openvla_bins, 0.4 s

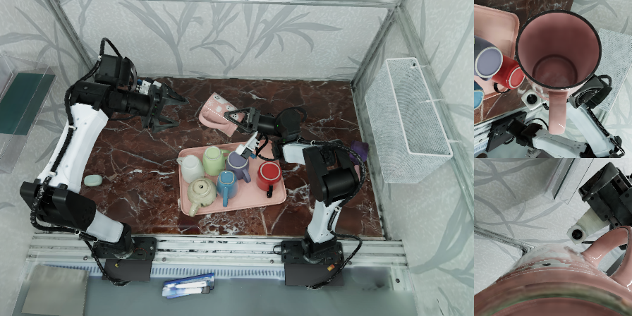R -28 -124 881, -98 -19 -9, 9 -1 -100, 86. L -162 -126 795, 83 10 55, 47 -66 -59, 77. Camera 989, 2 -46 -89

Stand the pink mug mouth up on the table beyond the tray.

127 128 129 128 128 128 118 151 135 127 133 124 132 201
